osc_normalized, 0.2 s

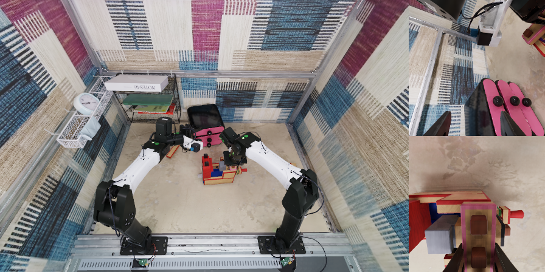R 333 -100 152, 23 1 -97, 7 -100 1, 31. L 413 62 276, 44 -85 -28, -42 9 -90, 53. Camera -105 47 911, 63 -1 -78, -1 -100 1

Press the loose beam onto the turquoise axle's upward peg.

[-0.002, -0.012, -0.006, 0.000, 0.000, 0.000, 1.00, 0.000, 0.000, 0.000, 0.000, 0.000, 0.000, -0.21]
